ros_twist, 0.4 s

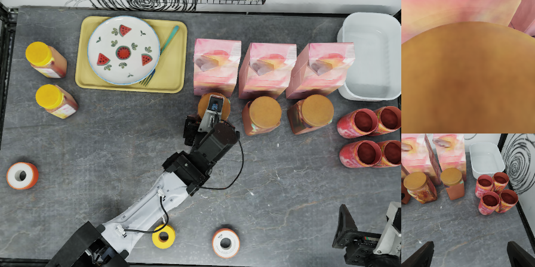R 222 -327 245, 78 -8 -62, -10 -99 -1, 89. L 440 -32 52, 71 -15 -69, -21 -98 -1, 72. Camera 277 3 865, 15 -1 -99, 2 -100 1

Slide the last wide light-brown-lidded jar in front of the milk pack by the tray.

right_twist: {linear: {x: 0.000, y: 0.000, z: 0.000}, angular: {x: 0.00, y: 0.00, z: 0.00}}
right_gripper: {position: 0.090}
left_twist: {linear: {x: -0.003, y: -0.002, z: 0.000}, angular: {x: 0.01, y: 0.00, z: 0.00}}
left_gripper: {position: 0.072}
